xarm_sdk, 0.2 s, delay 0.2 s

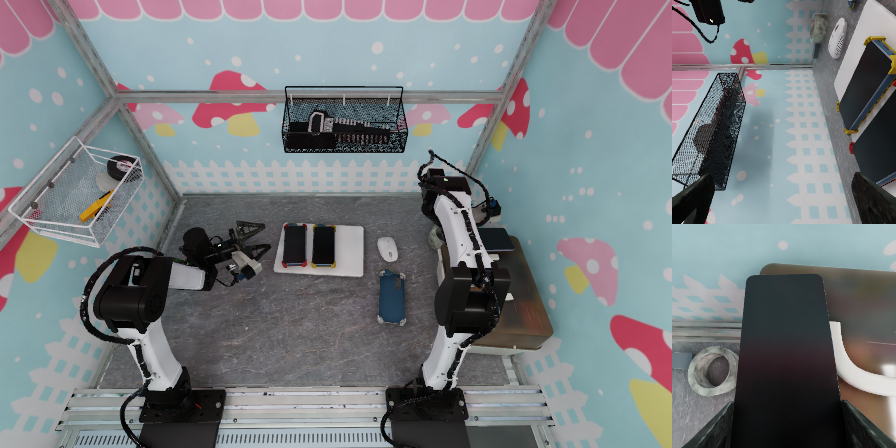R 357 -434 245, 3 -69 -72, -100 -4 0, 75. L 413 135 174, 41 -91 -1, -2 1 -100, 100. Camera -115 -71 896, 63 -1 -78, -1 -100 1
right.set_servo_cartesian([357.1, -434.5, 245.4, -180.0, -43.7, -87.5])
right.set_gripper_position(638)
left.set_servo_cartesian([413.2, 135.3, 173.6, -90.7, -0.8, -155.7])
left.set_gripper_position(848)

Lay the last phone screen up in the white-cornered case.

right.set_servo_cartesian([359.9, -438.4, 248.1, -180.3, -45.8, -87.3])
right.set_gripper_position(514)
left.set_servo_cartesian([413.2, 135.3, 173.8, -90.6, -0.6, -155.7])
left.set_gripper_position(850)
